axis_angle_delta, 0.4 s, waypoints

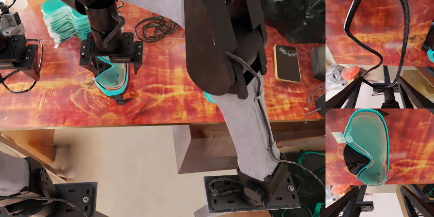R 290 77 106, 0 -1 -100, -3 -100 1, 92. L 256 294 132, -1 0 -100, 3 -100 0, 79. Camera -81 -2 558, 49 -6 -87, -6 -100 3

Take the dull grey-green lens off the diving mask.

right position: 0.3 1.3 -1.8; rotation: 0.16 0.35 0.92 1.3; gripper: 9.2
left gripper: 7.4
